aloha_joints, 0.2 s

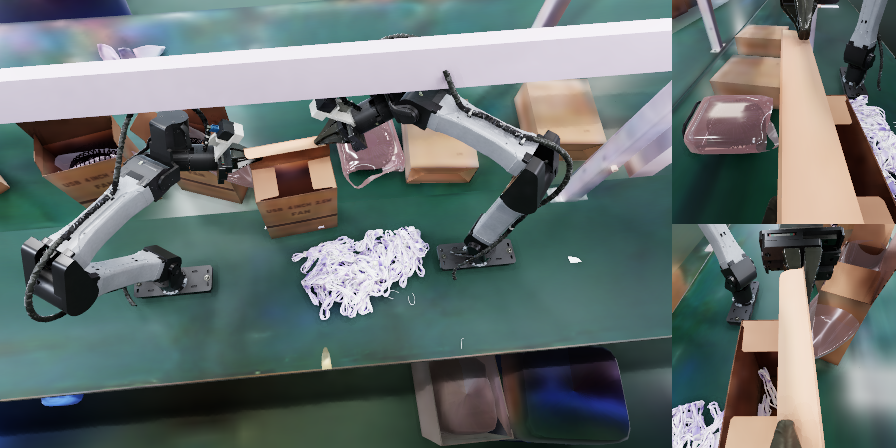R joints 49 90 90 -41 -40 -28, 189 -11 329, -10 86 -50, 99 12 0, 0. L joints -32 60 47 -13 48 22, 195 132 280, 11 -95 -30, -99 -11 -2, 2. Camera -306 -7 1048, 39 -3 -92, -9 -100 -1
[-0.556, 1.050, 0.812, -0.226, 0.845, 0.378, 0.02, 0.863, 1.567, 1.577, -0.707, -0.694, -0.491, 0.00]

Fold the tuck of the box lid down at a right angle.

[-0.556, 1.050, 0.812, -0.226, 0.845, 0.378, 0.00, 0.864, 1.564, 1.565, -0.700, -0.694, -0.490, 0.00]
